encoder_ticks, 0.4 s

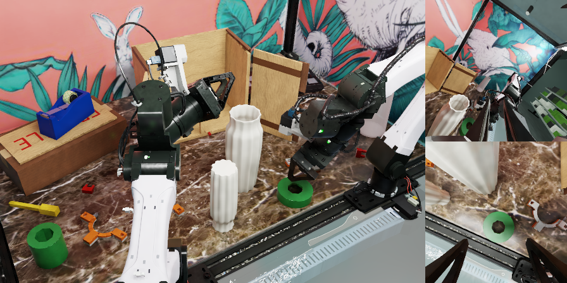R joints 83 62 44 -56 22 58, 88 -102 108, 39 20 -90, 39 -92 -4, 97. L joints -29 27 36 5 42 -47, 127 97 378, 29 -94 18, -79 -13 60, 23. Camera -474 480 797, 67 -40 -62, -51 -86 0
2997,2757,2548,1405,2293,2705,97,1713,2355,2453,2110,2529,1517,23

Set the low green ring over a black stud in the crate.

3002,2765,2506,1429,2282,2711,97,1688,2340,2408,2202,2506,1473,24
